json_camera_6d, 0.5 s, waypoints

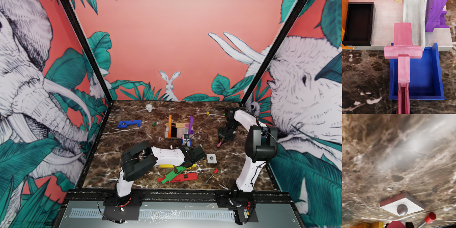R 316 183 887, -25 80 55, 76 51 -40, 13. L 84 217 882, 0 -13 99, 100 4 1, 8. Camera 874, 1 -64 -77
{"right": {"position": [0.316, 0.183, 0.887], "rotation": [0.598, -0.319, 0.736, 0.763, 0.508, -0.400], "gripper": 0.013}, "left": {"position": [0.084, 0.217, 0.882], "rotation": [0.041, -0.991, -0.129, 0.999, 0.041, 0.005], "gripper": 0.008}}

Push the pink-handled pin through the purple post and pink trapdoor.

{"right": {"position": [0.283, 0.146, 0.904], "rotation": [0.819, -0.081, 0.567, 0.454, 0.697, -0.556], "gripper": 0.000}, "left": {"position": [0.099, 0.203, 0.897], "rotation": [0.047, -0.985, -0.167, 0.999, 0.051, -0.018], "gripper": 0.000}}
